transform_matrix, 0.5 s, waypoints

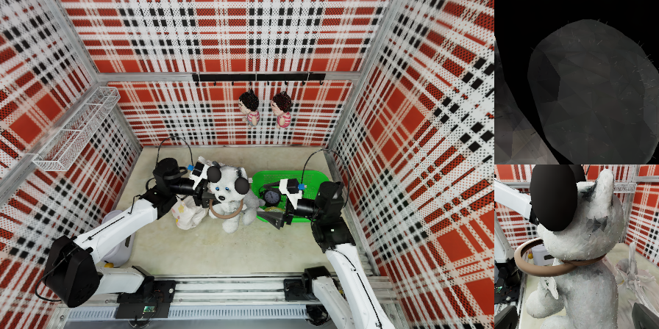R 191 -122 341, 25 97 -4, 97 -25 0, 91. L 229 2 332, -14 -99 -2, -99 14 2, 62. Camera -125 -64 887, 64 -1 -77, -1 -100 0
right matrix: 0.010 0.969 0.247 0.191 0.035 -0.247 0.968 -0.122 0.999 -0.001 -0.037 0.341; gripper: 0.091
left matrix: 0.019 -0.990 -0.138 0.229 -0.020 0.137 -0.990 0.002 1.000 0.021 -0.018 0.332; gripper: 0.062

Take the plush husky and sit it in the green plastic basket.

right gripper: 0.092
left matrix: -0.003 -0.991 -0.135 0.225 -0.005 0.135 -0.991 0.004 1.000 -0.002 -0.005 0.341; gripper: 0.034
